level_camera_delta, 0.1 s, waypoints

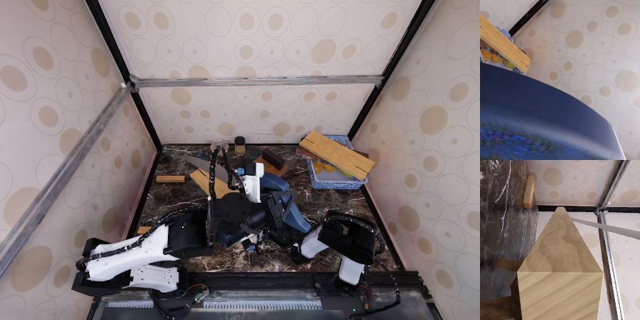R 24 752 357, -78 0 63, -1 -100 -1, 19. L 112 429 247, 82 15 55, 44 -78 -45, 28. Camera 891, -1 76 65, 100 1 0

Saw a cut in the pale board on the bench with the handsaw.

R500504500500500500481 L491506505501500492472
